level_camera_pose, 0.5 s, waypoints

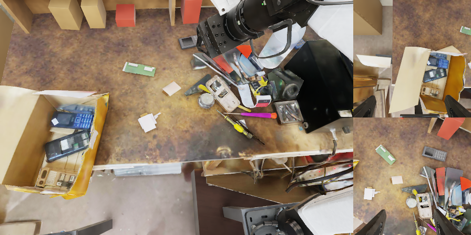R 95 360 324, -28 87 40, 84 2 55, 66. L -392 287 147, -5 89 45, 99 0 11, 95. Camera 590, 4 93 37, 100 -4 0
R524590331472587540584502555066 L402572287495589545599500511095

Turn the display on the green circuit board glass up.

R485619348445581522540502591066
